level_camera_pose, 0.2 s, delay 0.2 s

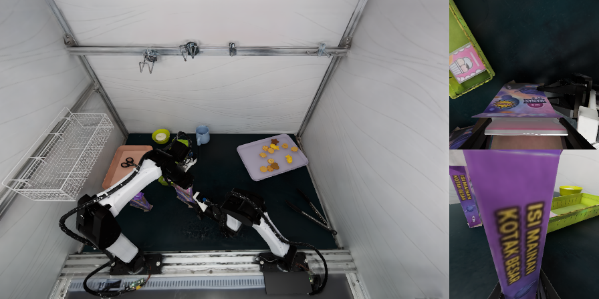R -146 881 387, -84 11 52, 53 0 85, 26. L -173 748 424, 14 96 22, 85 0 -53, 72. Camera 927, 1 78 63, 100 -1 0
R464720347416511552553500585026 L457687356514596522585500447072

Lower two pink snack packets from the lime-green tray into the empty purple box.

R464720347416513553553501585021 L457681355531581549584501446068
